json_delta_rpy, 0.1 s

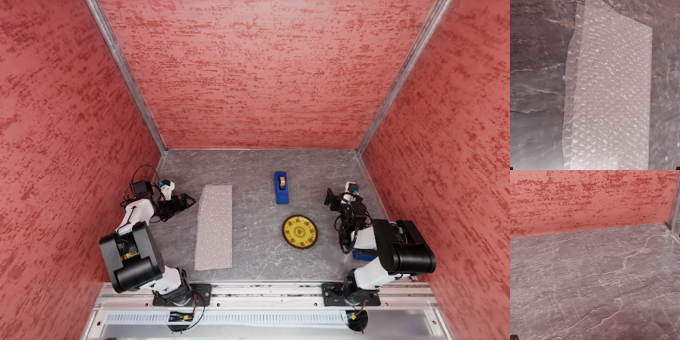R 378 -333 124, 98 -10 -19, -11 -99 -4, 94. L 315 339 107, 50 -47 -73, 9 -81 58, 94. Camera -117 54 887, 63 -1 -78, 0 -100 1

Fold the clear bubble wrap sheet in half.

{"left": {"grip": 1.00}}
